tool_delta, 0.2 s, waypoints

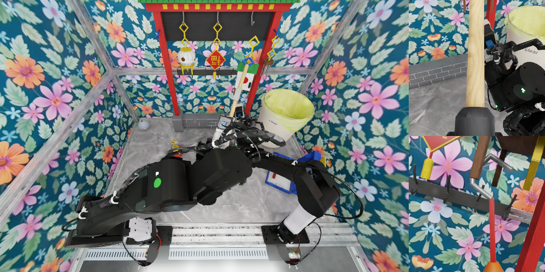R 163 442 523, -4 -34 94, 95 -29 -7, 18. L 57 334 246, 33 32 89, 94 -1 -34, 24. Camera 799, 0 78 62, 100 0 0

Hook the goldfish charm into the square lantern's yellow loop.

R504505495500500500482 L500500500500500500476
